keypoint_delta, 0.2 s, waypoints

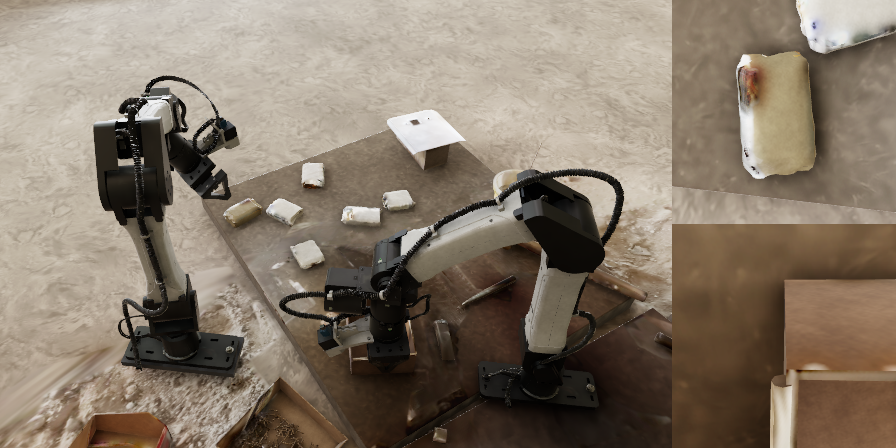R 87 878 575, 2 100 1, -7 0 100, 33. L -257 790 951, 40 87 29, 61 -1 -79, 94. Camera 919, 0 69 72, 100 0 0

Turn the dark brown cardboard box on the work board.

R500499500501499503502500494 L500500500500500500500500500
